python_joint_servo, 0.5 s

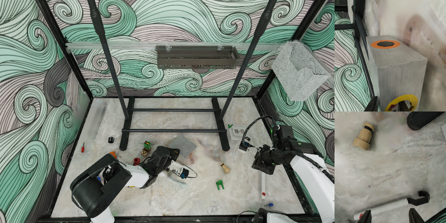R joints -8 68 53 -64 -6 -66, 228 -323 143, 24 7 -97, 82 -55 16, 40. L joints -42 101 32 38 0 90, 312 16 66, 63 -59 -51, -37 34 -86, 22. Camera -52 74 844, 63 -1 -78, -1 -100 1
right.servo_j([-0.141, 1.191, 0.932, -1.109, -0.103, -1.151])
right.gripper.move(0.040)
left.servo_j([-0.734, 1.760, 0.555, 0.660, -0.001, 1.576])
left.gripper.move(0.022)

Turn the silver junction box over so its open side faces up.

left.servo_j([-0.733, 1.660, 0.833, 0.019, -0.007, 1.566])
left.gripper.move(0.000)
